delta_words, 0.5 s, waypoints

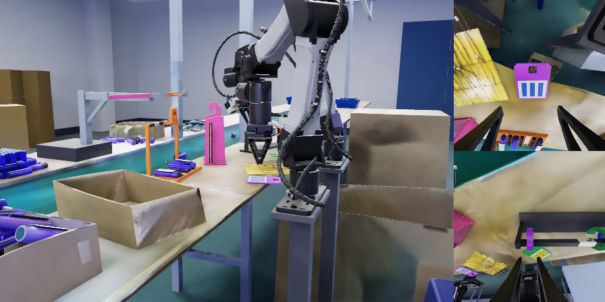R 92 149 1418, 8 99 -8, 64 1 77, 22. L 88 193 1001, 1 100 1, -10 1 -100, 84. Camera 258, 0 18 98, 100 0 0

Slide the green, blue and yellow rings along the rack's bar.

R right 2 down 1 near 2 tipright 1 close 1 L right 0 open 1
